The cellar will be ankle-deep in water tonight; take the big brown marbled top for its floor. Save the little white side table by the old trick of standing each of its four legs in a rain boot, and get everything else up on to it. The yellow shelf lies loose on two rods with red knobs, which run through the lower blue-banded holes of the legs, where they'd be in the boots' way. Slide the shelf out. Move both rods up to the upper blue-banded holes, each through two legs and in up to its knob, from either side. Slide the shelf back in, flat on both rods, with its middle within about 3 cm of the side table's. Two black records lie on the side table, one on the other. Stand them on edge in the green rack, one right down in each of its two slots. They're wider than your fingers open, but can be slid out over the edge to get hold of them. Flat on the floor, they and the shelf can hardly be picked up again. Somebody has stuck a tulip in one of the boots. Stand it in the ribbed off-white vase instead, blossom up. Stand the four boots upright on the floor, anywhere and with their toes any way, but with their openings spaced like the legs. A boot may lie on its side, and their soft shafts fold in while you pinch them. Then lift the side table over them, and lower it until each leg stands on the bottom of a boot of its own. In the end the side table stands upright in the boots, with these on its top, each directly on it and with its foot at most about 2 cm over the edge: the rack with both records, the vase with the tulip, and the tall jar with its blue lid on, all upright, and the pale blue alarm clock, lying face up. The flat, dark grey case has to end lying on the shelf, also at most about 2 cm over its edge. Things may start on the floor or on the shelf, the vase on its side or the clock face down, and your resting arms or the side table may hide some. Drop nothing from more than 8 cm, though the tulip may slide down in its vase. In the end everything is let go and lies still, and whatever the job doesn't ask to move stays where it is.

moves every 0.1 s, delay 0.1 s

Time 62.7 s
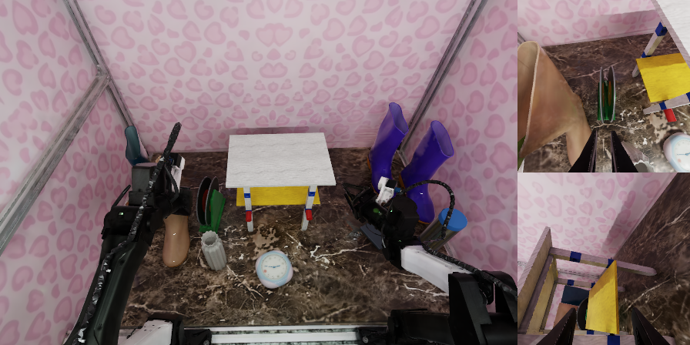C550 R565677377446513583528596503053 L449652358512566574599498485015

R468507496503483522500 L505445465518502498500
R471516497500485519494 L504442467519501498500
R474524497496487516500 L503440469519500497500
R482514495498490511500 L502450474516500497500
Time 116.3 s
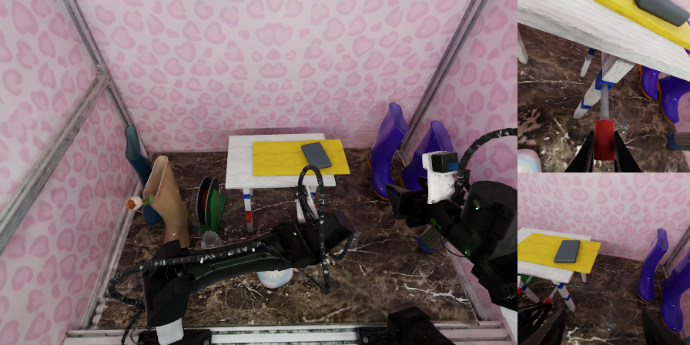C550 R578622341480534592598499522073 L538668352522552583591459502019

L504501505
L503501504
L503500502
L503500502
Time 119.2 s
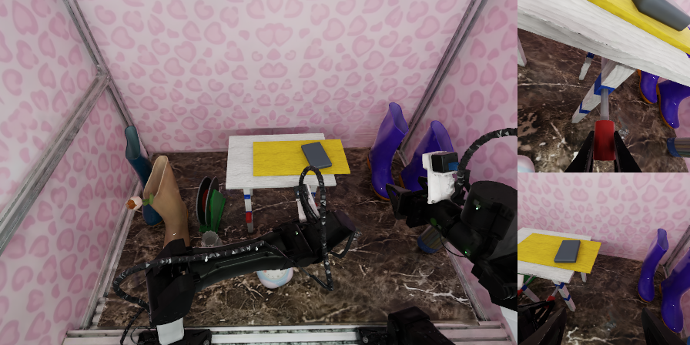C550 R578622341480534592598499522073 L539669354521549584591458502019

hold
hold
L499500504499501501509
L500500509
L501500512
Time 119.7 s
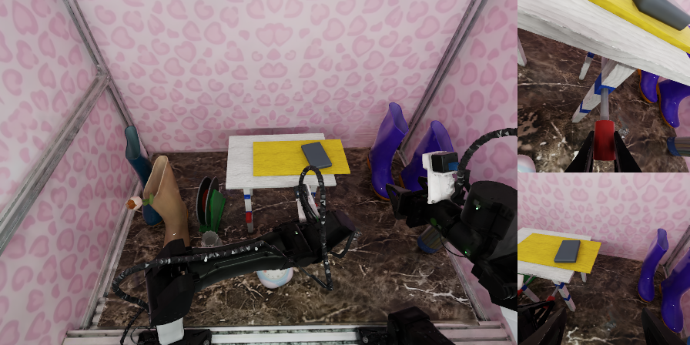C550 R578622341480534592598499522073 L538669354521550584591458502019

L501499515
L501498517
L502498519
L501498520
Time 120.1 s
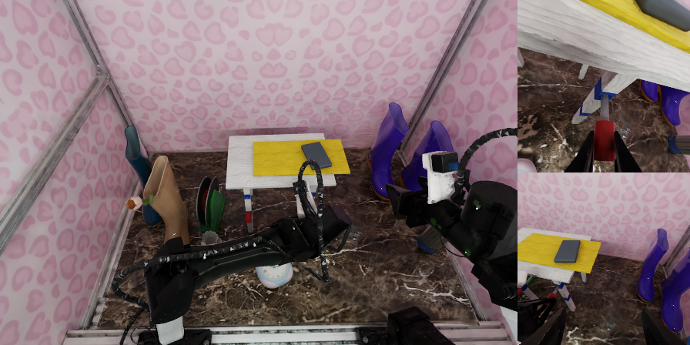C550 R578622341480534592598499522073 L538669356523552582591459501019

L501499522502497500500
L501499520503497500500
L501499517503496500500
L501499513503497500500
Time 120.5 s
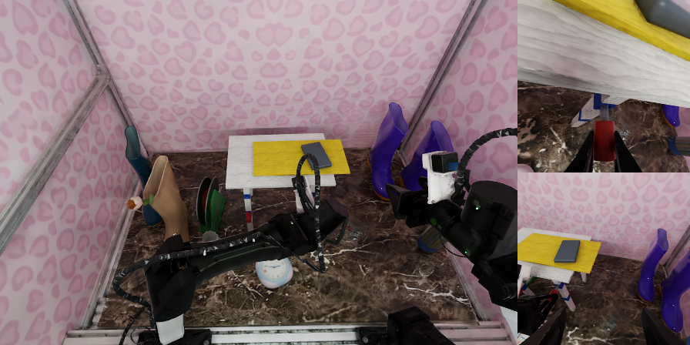C550 R578622341480534592598499522073 L538669359524553582591458500019

L501499512503497500500
L501499512503497500500
L501499512503496500500
L501499510503497500500
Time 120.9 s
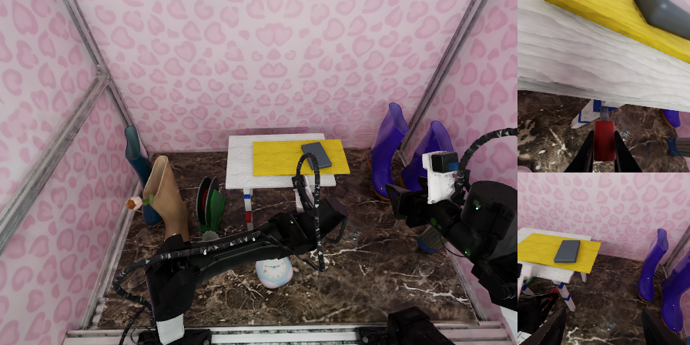C550 R578622341480534592598499522073 L538669360524552582591458500019

L500498506503497500500
L500498502
hold
hold
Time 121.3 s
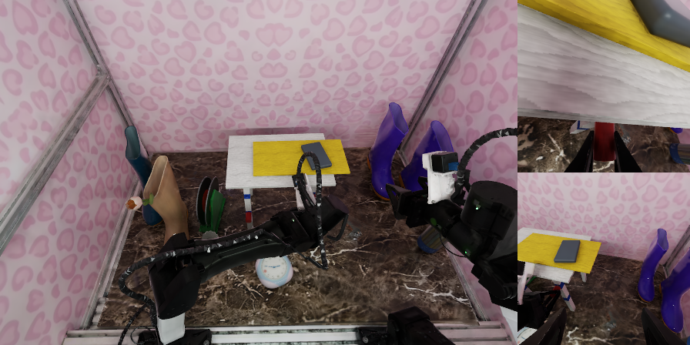C550 R578622341480534592598499522073 L538669362522551583591458501019

hold
hold
hold
hold
L500499500500500500525
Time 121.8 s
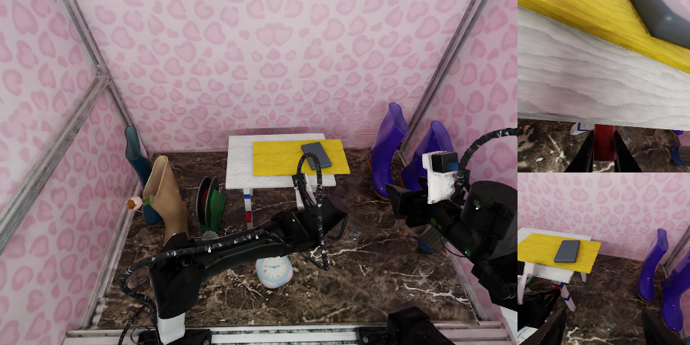C550 R578622341480534592598499522073 L538669362521550584591459502019

L500499500500500500525
L500500500500500500515
hold
L501502499
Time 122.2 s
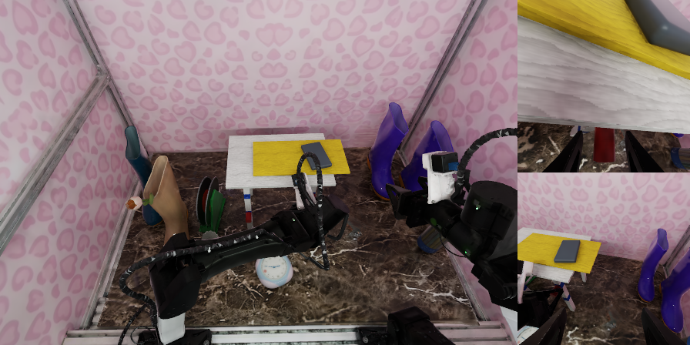C550 R578622341480534592598499522073 L538668363520550584591459502043

L501502499
L501502499
hold
L496498490499500500500
L492494481498499501500
L490492467
L488488457500499502500
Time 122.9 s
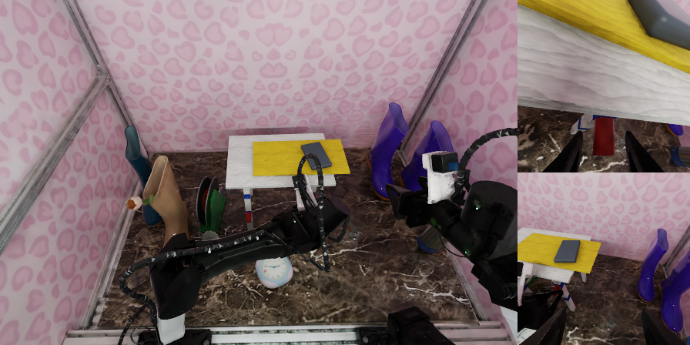C550 R578622341480534592598499522073 L538669360520551584591459502043

R494503504503505509500 L473479461502501504500
R488505509505510518500 L458475471504502507500
R473515510505510527495 L442472483505502509500
R467517510506511533495 L435470490506502511500
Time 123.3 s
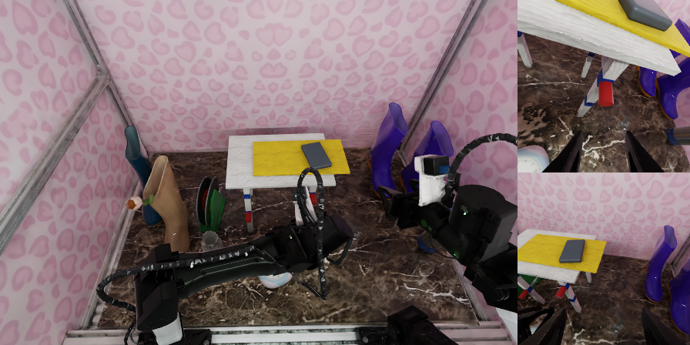C550 R573626342477533591597506522072 L534664348523550584592461498043

R461520509505510537493 L432470492506503513500
R459520509505509539500 L432473494505503514500
R458517509504508540495 L432476494505504515500
R458516509504507541500 L433478493505505516500
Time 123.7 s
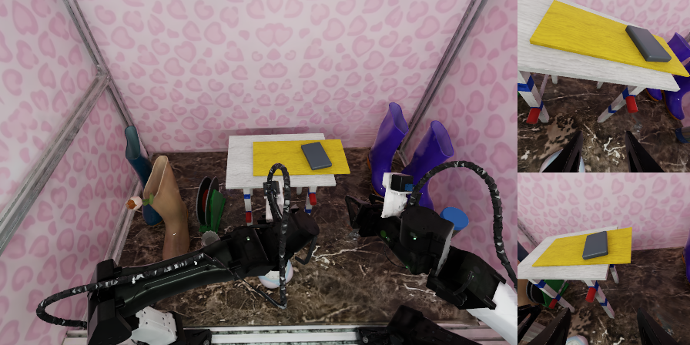C550 R557639343469527591592532522064 L515652346522546586594468494043

R458514509502506540495 L435480491504506517500
R458516509501504539500 L438481490503507516500
R459514508500503538495 L441483489502508516500
R461513506500502537500 L443486488501509516500
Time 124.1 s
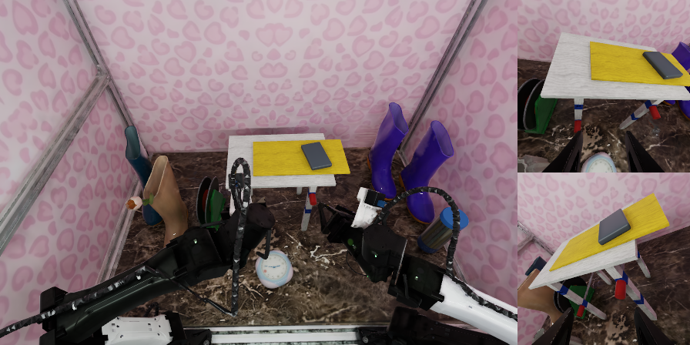C550 R542651345464519591579558519059 L494641345519541589597478490043

R462511505500501536500 L446486488501511516500
R463510504499500535500 L449487487501512515500
R464510504499500535495 L454485488501514514500
R464508504498499536495 L459483487501515512500
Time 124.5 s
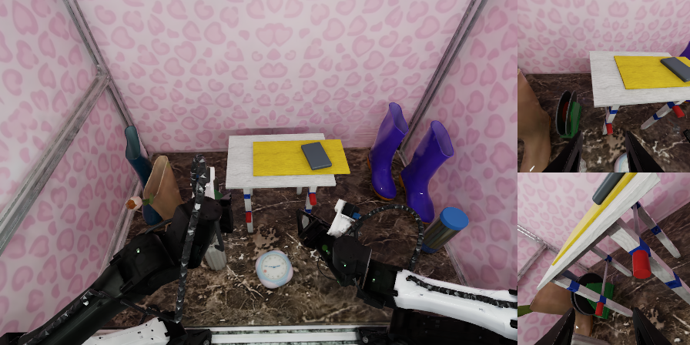C550 R528663347459514590561577516055 L475634343517539590598489486043

R464511503497498536495 L464480488502515510500
R464512503496498536500 L469481487503515508500
R462515502495497536495 L471483489503510506500
R460517502494496536500 L472483491503506504500
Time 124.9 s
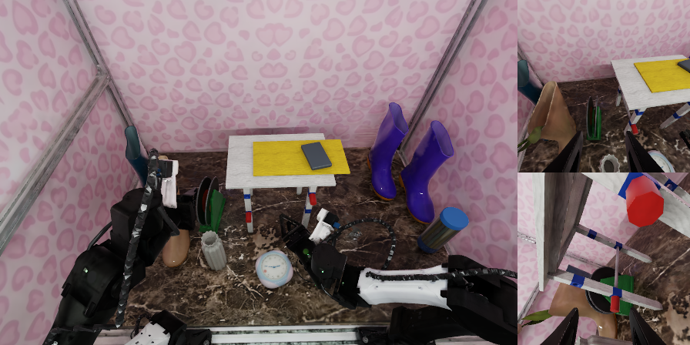C550 R516673349455508589539591511049 L456625342515536592599497485043

R458519502493496536495 L489490493502507502500
R454517503493495536500 L503496493501509501500
R459514502494495529500 L514500493500511500500
R466514501495495521500 L512500493500508500500
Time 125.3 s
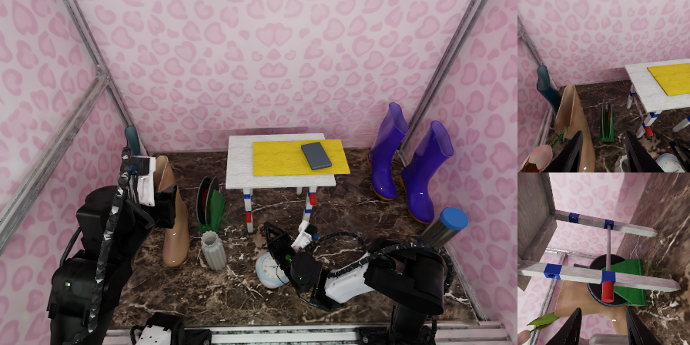C550 R503687351451505587515599503043 L449622342512535593599501487043

R479504499498497514500 L508500494500506499500
R487498498499497509500 L507499494501505499500
R493495497500498506500 L505498495501503499500
R494496497500498504500 L503498496
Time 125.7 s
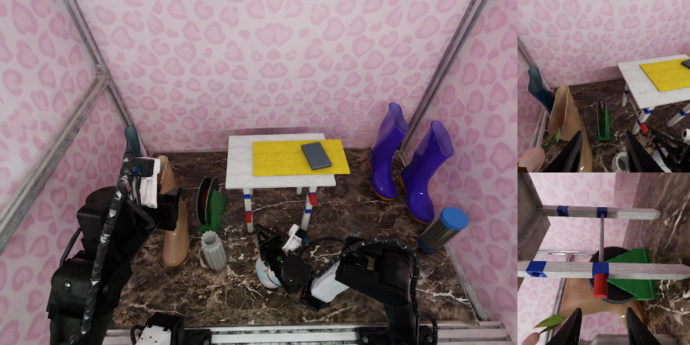C550 R497690351449501586502600500043 L451622341517535592598501482043

R495497497
R495499497
R495500498
R496501499
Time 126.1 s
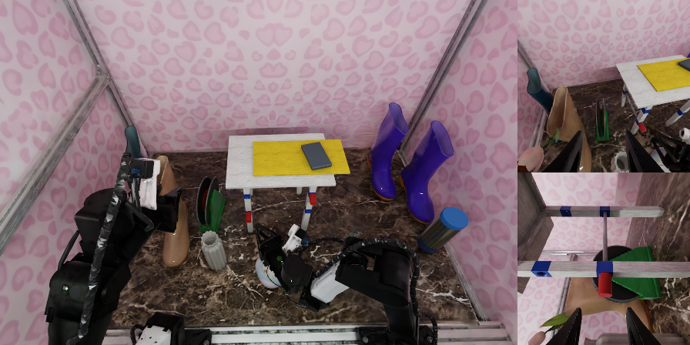C550 R497689351449499586499600500043 L451622340518535592598501481043

R498502499
R499502499
hold
hold
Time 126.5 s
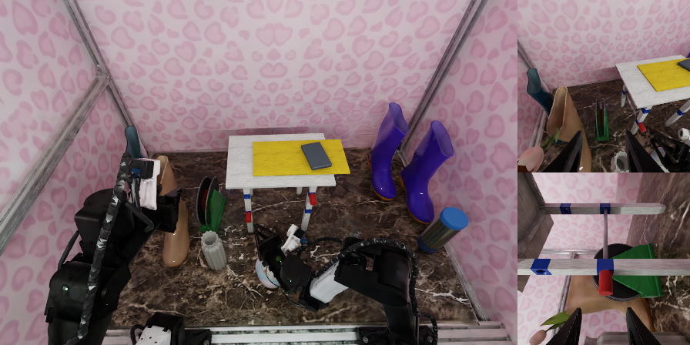C550 R496689351448499586499600500043 L451622340518534592598501481043

hold
R494503508500499498500
R488504516
R486504522
R489504525
R494505523499501497500
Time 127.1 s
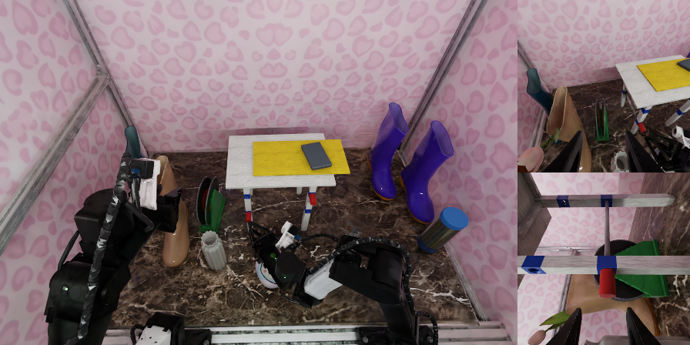C550 R491688354446498584497600501043 L451622340518534592598501481043

R495505520499501497500
R495505517499501497500
R496505517499501497500
R499504513
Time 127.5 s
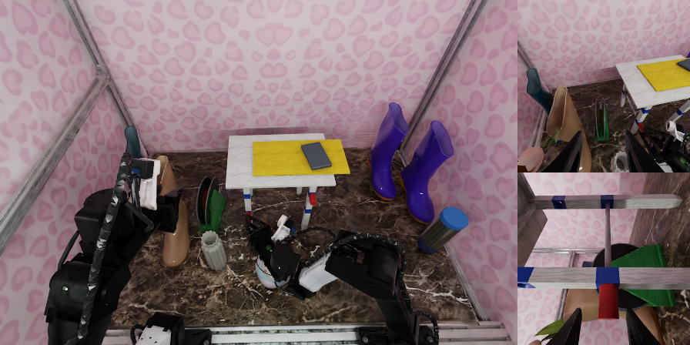C550 R489688359447498585497600501043 L451622340518534592598501481043

R501505509
R502505506499501498482
R503505506499501498482
R503504506499501498490
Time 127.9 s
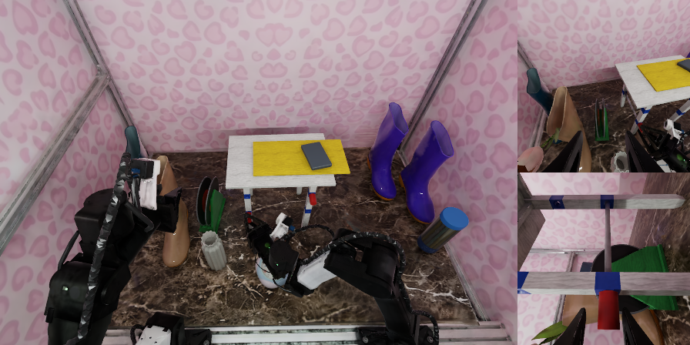C550 R488688360447498584498600501031 L451622340518534592598500481043

R503503506
R502503505
R501501503
hold
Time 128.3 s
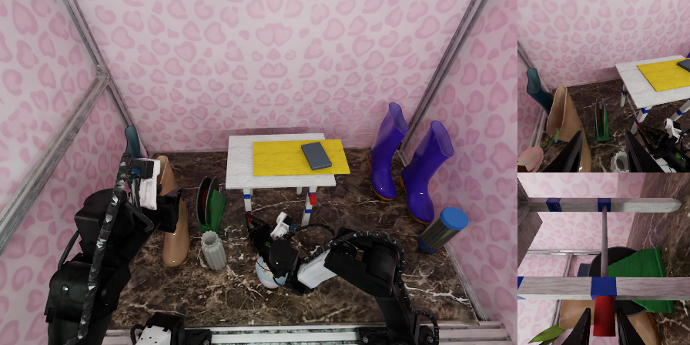C550 R489689361447500585499600500026 L451622340518534592598500481043

hold
hold
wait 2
R501500500500500500495
R501499500500500500495
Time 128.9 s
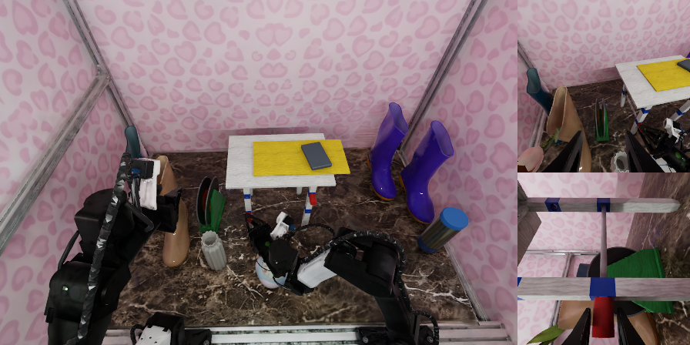C550 R489689361447500585500600500025 L451622340518534592598500481043

R501500500500500500495
R500500500500500500495
R500499500500500500495
R500500500500500500495
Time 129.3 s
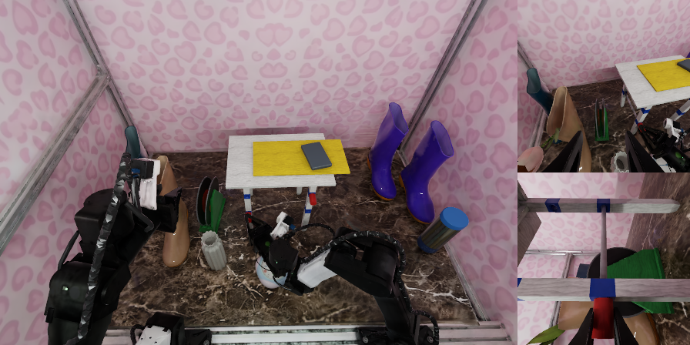C550 R489689362447500585500600500018 L451622340518534592598500481043

R500500500500500500495
R500500500500500500495
R501499495500501501509
R502499490
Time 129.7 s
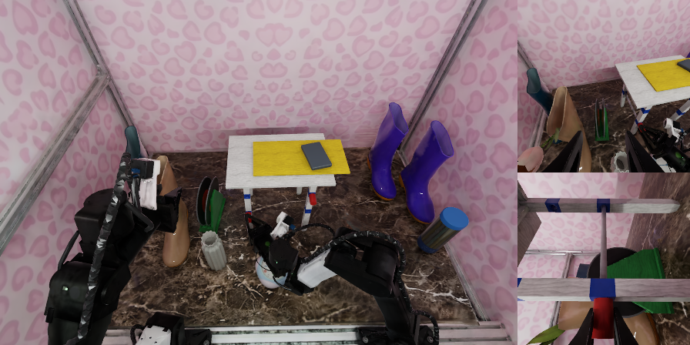C550 R489689362447500585500600500018 L451622340518534592598500481043

R502499485
R504500482
R504500477500502501500
R505500476
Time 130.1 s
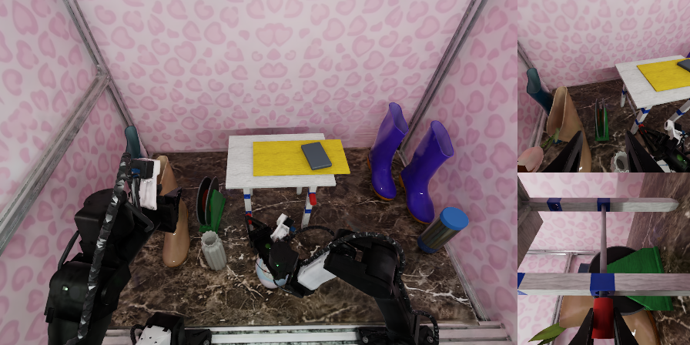C550 R489689359448499585499600500018 L451622340518534592598500481044

R505500472
R506500469
R506500466
R506500465499502499500
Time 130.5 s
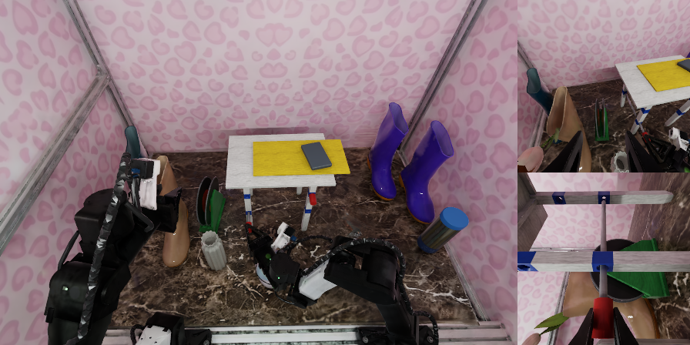C550 R489690352448499585498600500018 L451622340518534592598500481044

R506500466499503499500
R506500466499503498500
R507500466
R507500466
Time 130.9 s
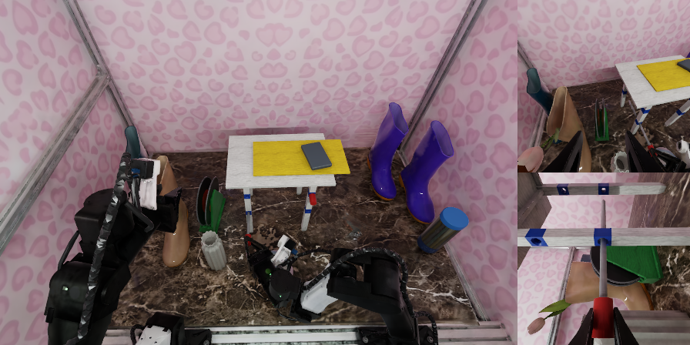C550 R489690341448499586498600500018 L451622340518534592598500481044

R507500467
R508500468
R508499468
R508498468
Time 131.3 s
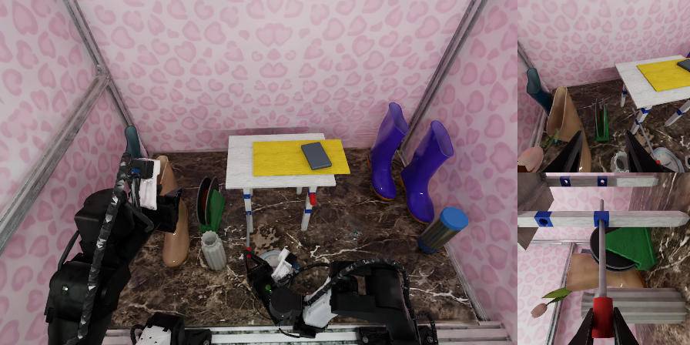C550 R489690331448500586499600500018 L451622340518534592598500481044

R506498468500501500500
R505497469500500500500
R505497479
R506498489
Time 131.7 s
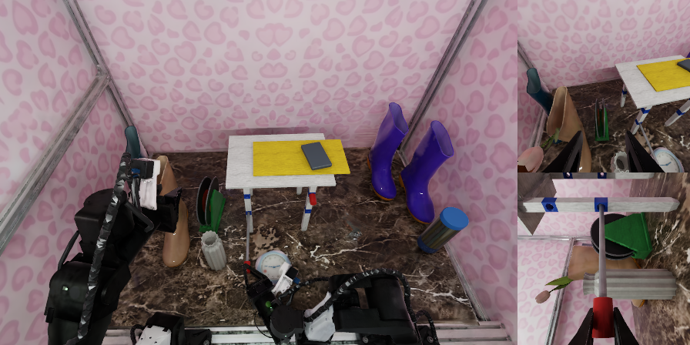C550 R489690321448500585499600499018 L451622340518534592598500481044

R506498495
R506498497
R506498497
R506498497
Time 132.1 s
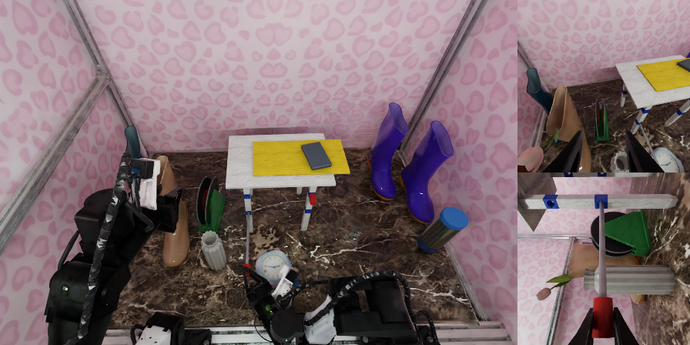C550 R489690320447500585499600499018 L451622340518535592598500481044

R505497497
R503497498
R502497499
hold
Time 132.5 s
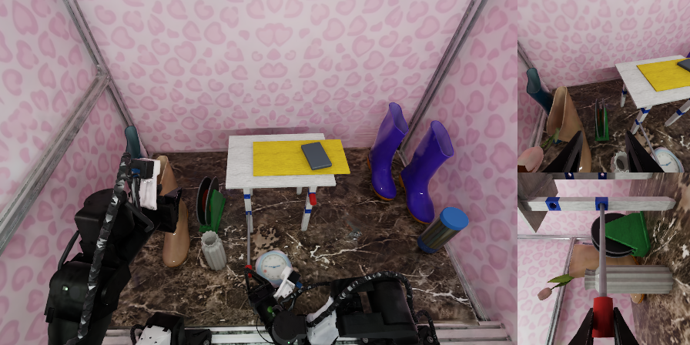C550 R490690319448500585499600499018 L451622340518535592598500481044

hold
hold
hold
hold
R501500494500500499490
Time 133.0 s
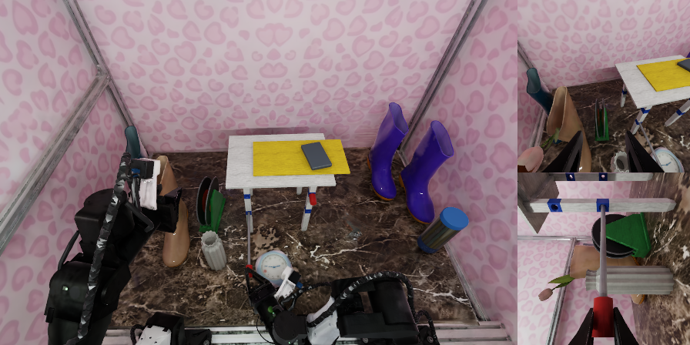C550 R490690319448500586499600500018 L451622340518535592598500481044

R502500489500501499490
R502501483
R501501482
R500501482
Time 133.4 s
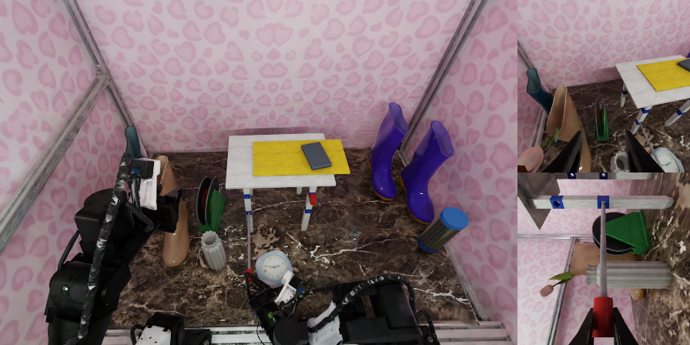C550 R490690315448500586499600500017 L451622340518535592598500481044

R499501482500500500490
R498501488
R498501495
R498492499500501497490
